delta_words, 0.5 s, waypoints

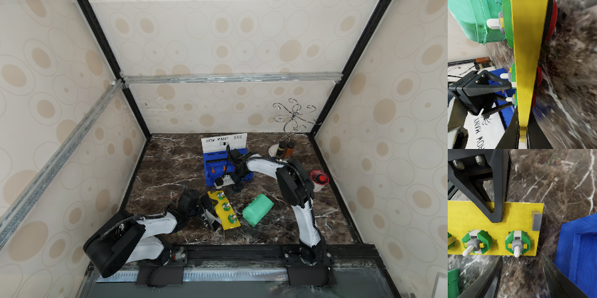R 1 827 420, -53 80 -28, -45 2 89, 59. L -49 822 353, 67 57 48, -50 82 -27, 8. Camera 883, -1 76 65, 100 1 0

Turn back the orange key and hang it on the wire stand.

R left 1 up 24 near 3 tipaway 1 ccw 1 tipleft 2 open 1 L left 2 down 3 near 1 tipnear 1 tipleft 1 close 8
